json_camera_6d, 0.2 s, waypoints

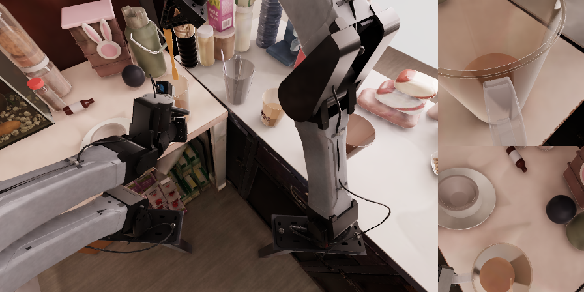R -110 -257 422, -72 28 63, -5 -93 36, 2. L -126 -77 577, 8 -43 90, 100 5 -6, 14. Camera 553, -2 -52 -86
{"right": {"position": [-0.110, -0.257, 0.422], "rotation": [-0.689, -0.225, -0.689, -0.053, -0.933, 0.357], "gripper": 0.002}, "left": {"position": [-0.126, -0.077, 0.577], "rotation": [0.021, -0.902, -0.431, 0.997, 0.052, -0.060], "gripper": 0.014}}

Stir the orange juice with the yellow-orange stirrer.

{"right": {"position": [-0.114, -0.255, 0.413], "rotation": [-0.657, -0.214, -0.723, -0.089, -0.930, 0.357], "gripper": 0.000}, "left": {"position": [-0.125, -0.077, 0.577], "rotation": [0.019, -0.902, -0.431, 0.997, 0.051, -0.062], "gripper": 0.010}}
